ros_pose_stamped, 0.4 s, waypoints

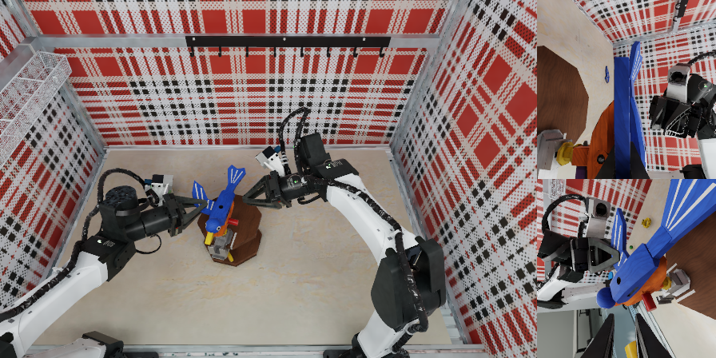R 304 -24 281, -8 93 -35, 34 -31 -89, 20. L 308 92 254, 51 -83 -20, -7 -27 96, 7. Camera -124 -61 876, 64 -1 -77, -1 -100 1
right_pose: {position: {x: 0.3044, y: -0.0238, z: 0.2805}, orientation: {x: -0.807, y: -0.162, z: -0.066, w: 0.565}}
right_gripper: {position: 0.0197}
left_pose: {position: {x: 0.3081, y: 0.0917, z: 0.2537}, orientation: {x: 0.762, y: 0.135, z: 0.233, w: 0.589}}
left_gripper: {position: 0.0072}

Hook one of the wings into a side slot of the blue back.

right_pose: {position: {x: 0.3044, y: -0.0238, z: 0.2804}, orientation: {x: -0.807, y: -0.162, z: -0.066, w: 0.565}}
right_gripper: {position: 0.0200}
left_pose: {position: {x: 0.3063, y: 0.0923, z: 0.2486}, orientation: {x: 0.704, y: 0.168, z: 0.193, w: 0.662}}
left_gripper: {position: 0.0000}
